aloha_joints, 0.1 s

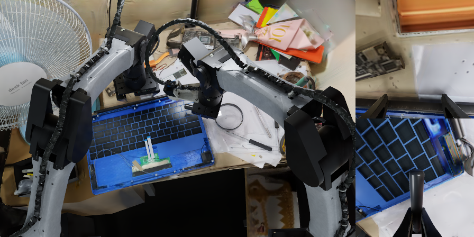R joints 34 125 97 -60 -1 -38, 351 -70 41, 1 3 -100, 95 -32 0, 13. L joints -25 140 115 -67 0 -36, 416 114 8, -4 2 -100, 19 -98 -2, 74. Camera 29 17 810, 36 -1 -93, -4 -100 0
[-0.436, 2.447, 2.008, -1.178, 0.004, -0.626, 0.79, 0.591, 2.190, 1.700, -1.052, -0.022, -0.655, 0.14]

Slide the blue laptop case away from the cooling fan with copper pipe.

[-0.434, 2.437, 1.986, -1.136, 0.007, -0.642, 0.79, 0.498, 2.151, 1.691, -1.032, -0.034, -0.592, 0.00]
